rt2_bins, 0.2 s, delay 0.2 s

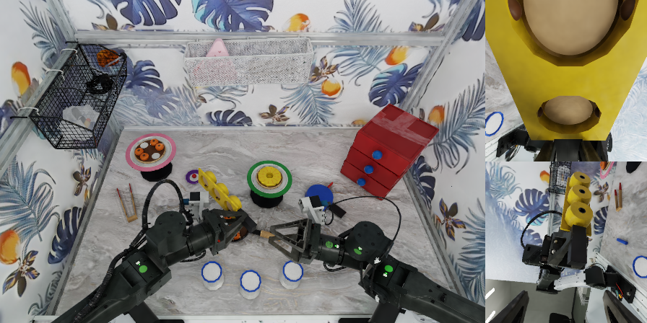R 152 -19 275, 26 97 -1, 12 -4 -99, 76. L 200 54 262, 50 -85 -15, 12 -11 99, 22. Camera -116 58 874, 62 -1 -78, -1 -100 1

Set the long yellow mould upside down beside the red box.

0 129 126 132 132 133 126 45 128 128 128 129 128 127 255
